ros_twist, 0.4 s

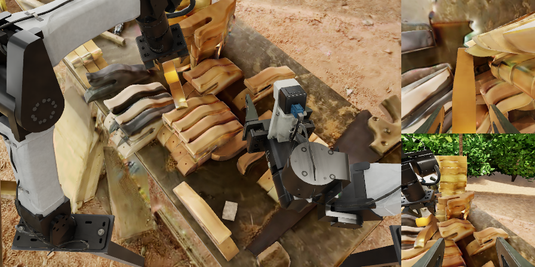R 206 -3 235, 98 19 -1, 19 -98 2, 62. L 388 201 122, 23 -7 -97, 32 -94 14, 55. Camera -97 95 657, 47 3 -88, 4 -100 -2

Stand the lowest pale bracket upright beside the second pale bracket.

right_twist: {linear: {x: -0.001, y: 0.003, z: 0.004}, angular: {x: 0.02, y: 0.00, z: 0.00}}
right_gripper: {position: 0.063}
left_twist: {linear: {x: 0.000, y: 0.001, z: -0.001}, angular: {x: 0.00, y: 0.00, z: 0.00}}
left_gripper: {position: 0.055}
